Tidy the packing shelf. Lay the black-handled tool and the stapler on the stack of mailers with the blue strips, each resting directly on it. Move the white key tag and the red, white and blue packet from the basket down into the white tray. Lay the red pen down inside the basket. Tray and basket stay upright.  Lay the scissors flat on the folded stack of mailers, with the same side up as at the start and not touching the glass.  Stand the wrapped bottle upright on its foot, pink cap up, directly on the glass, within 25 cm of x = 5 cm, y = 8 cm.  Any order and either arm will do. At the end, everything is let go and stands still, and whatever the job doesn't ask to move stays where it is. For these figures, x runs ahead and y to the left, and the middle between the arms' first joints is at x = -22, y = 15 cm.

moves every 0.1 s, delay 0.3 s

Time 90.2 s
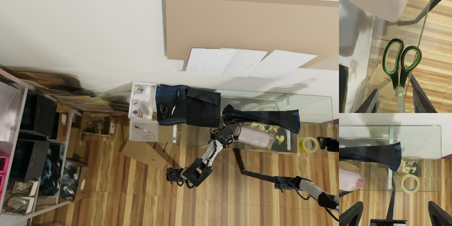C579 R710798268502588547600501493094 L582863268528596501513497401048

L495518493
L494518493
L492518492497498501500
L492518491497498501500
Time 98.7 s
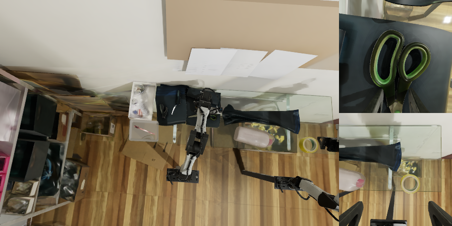C579 R710798268502588547600501493094 L563870314530595496503495400036

L500499499500500500516
hold
hold
hold
L500489500
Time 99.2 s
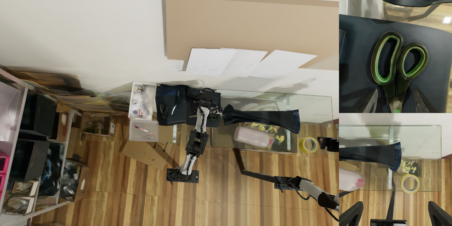C579 R710798268502588547600501493094 L563870314530595496503495400052

L500479500
L499458498
L498437498
L494423486
L488417471
L488437470
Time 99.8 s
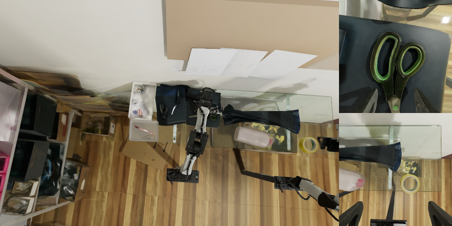C579 R710798268502588547600501493094 L563868314530595495503494400052

L484444463
L482450456497500501500
L485462463497500501500
L489472472
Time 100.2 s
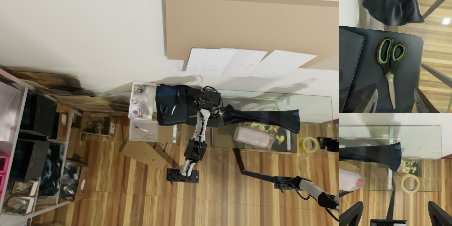C579 R710798268502588547600501493094 L561848310531595498503497400052

L494487483
L496496488496500501500
L496496490497500501500
L497495491
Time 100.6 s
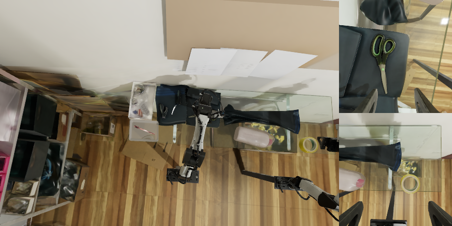C579 R710798268502588547600501493094 L558838302531595499503498400052

L497495493
L498495495
L499495497
L500495499
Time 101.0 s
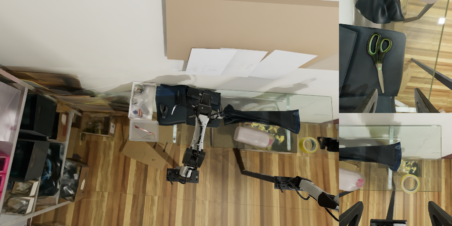C579 R710798268502588547600501493094 L557838301530595496503495400052

L500496500
hold
hold
hold
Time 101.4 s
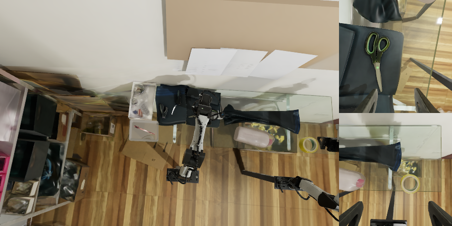C579 R710798268502588547600501493094 L557837299530595495503494400052

hold
R493508500499492499500
R485516499499484499500
R479523499498478498500
R474522500500473498500
R472518502502471498495
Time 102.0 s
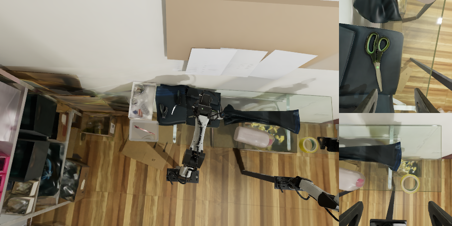C579 R710800267502589545600501495094 L557837299530595496503494400052

R472518503503470499495
R472519503503470499495
R472520503503470499500
R472519502503470500500
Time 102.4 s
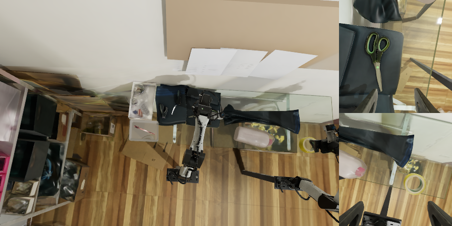C579 R703809266493592539598500518091 L557837299530595496503494400052

R472519502503470500500
R472519502503470500495
R471521501502470500495
R471522501502470500500
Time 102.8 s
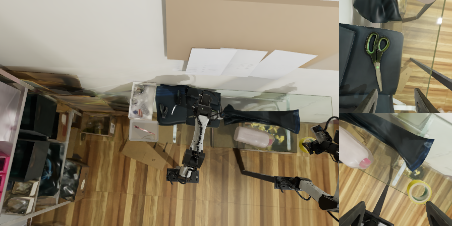C579 R696817266484593534590500544088 L557837299530595496503494400052

R472524501501470501500
R472526502499471501500
R472527502498471501500
R478520501499478501500
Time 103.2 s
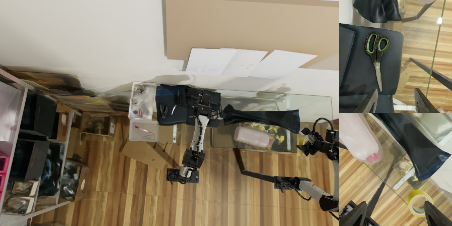C579 R689823265477593528574498567083 L557837299530595496503494400052

R480518500499480502494
R482517499499481502494
R481519498498481502500
R484516497498486502500
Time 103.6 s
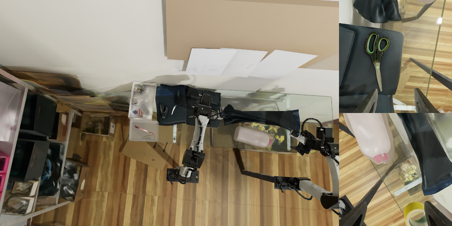C579 R682830265473594521556498583082 L557837299530595496503494400052

R486513497498488502500
R487512498498489502500
R486513497497489502500
R487514496497489502500
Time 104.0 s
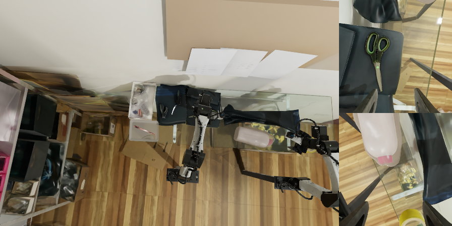C579 R679833265471594516543498590078 L557837299530595496503494400052

R487513495497490503500
R488513495497490503500
R488512496496491503500
R490510496496493503500
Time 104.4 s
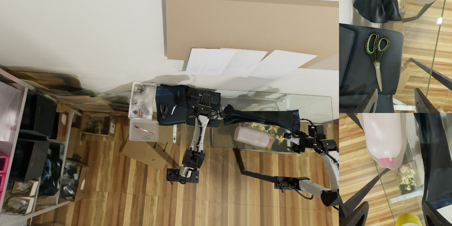C579 R677835266471595514536497593078 L557837299530595496503494400052

R491508495497495503500
R492505495497496503500
R493505495497496503500
R493505494497497503500
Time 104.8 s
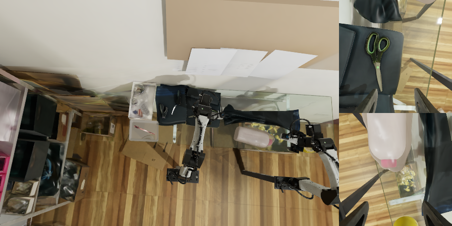C579 R676837266470595511530498595078 L557836299530595496503495400052

R493505494497497503500
R494505495497498502500
R496503497498498502500
R498502498
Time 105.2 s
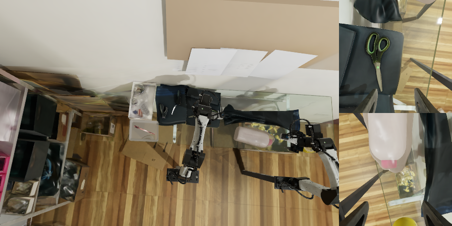C579 R675838266469595511529498596078 L557836299530595496503495400052

R500501498
hold
hold
hold
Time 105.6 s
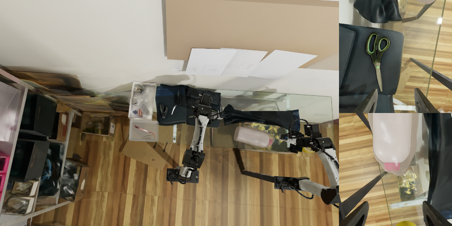C579 R674839265467594509526500596078 L557836299530595496503495400052

hold
R493512501500501499504
R484525501
R481530501
R480533506501503499505
R482532511503504499505
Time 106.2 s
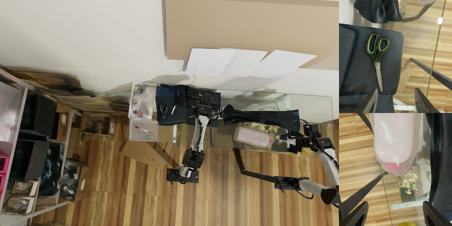C579 R673839264467594508526501597079 L557836300530595496503495400052

R483531513503505499500
R489520513504505499500
R493516514505505499500
R495515513505504499500
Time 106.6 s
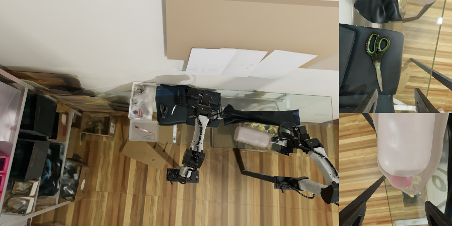C579 R666852262466594503523505597085 L557836300530595496503495400052

R496517511503503498500
R496516509502503498500
R497512509503503498500
R498510508503503498500
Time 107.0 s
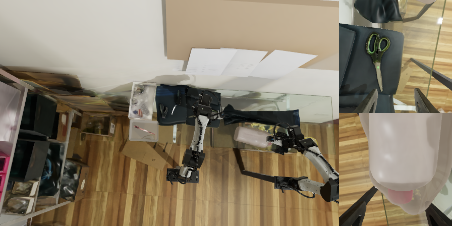C579 R662858263465594505525504597085 L557836300530595496503495400052

R498509508503503497500
R499510507502503497500
R499510507502503497500
R501509506502503497500
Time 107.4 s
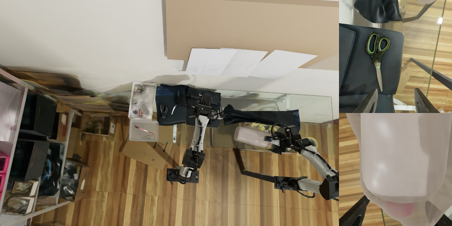C579 R661862264465593506525503597085 L557836300530595496503495400052

R502506506502503497500
R502503506502502497500
R503502506502502497500
R503502505501502497500
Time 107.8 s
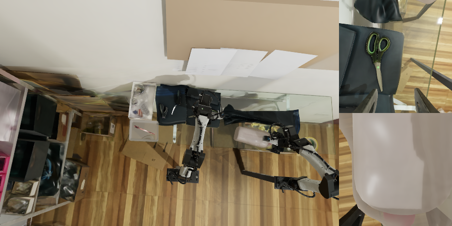C579 R660864264465593506525503597085 L557836300530595496503495400052

R503502505502502497500
R503502504501502497500
R502500504501502498500
R501500502
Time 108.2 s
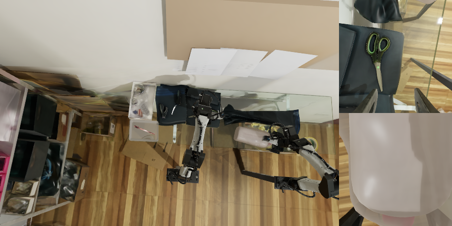C579 R660865265465593507526503597085 L557836300530595496503495400052

hold
hold
hold
hold
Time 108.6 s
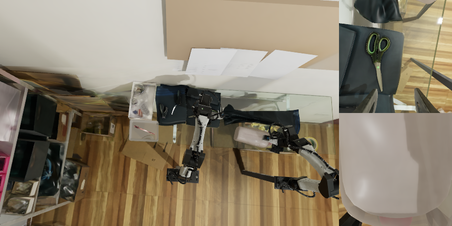C579 R660865265467594508527502596085 L557836300530595496503495400052

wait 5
R499500502501500500487
R499502502501500500487
R499502502500500500460
R500502501500500500460
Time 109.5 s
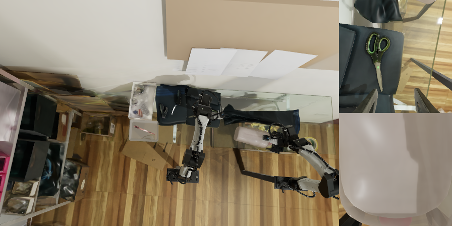C579 R660866266467594508528501596083 L557836300530595496503495400052

R500501500500500500460
R500500500500499500460
R500501500500499500464
R500501500500499500466
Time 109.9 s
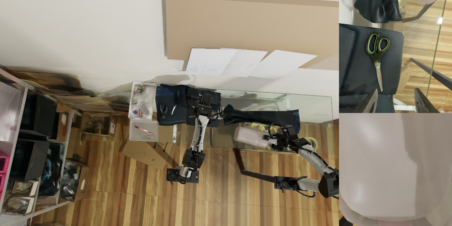C579 R660866266467594508528501596041 L557836300530595496503495400052

R500501500500499500466
R500500500500499500466
R500492501
R500483501
R499464503
R498446505
R493431507502500502490
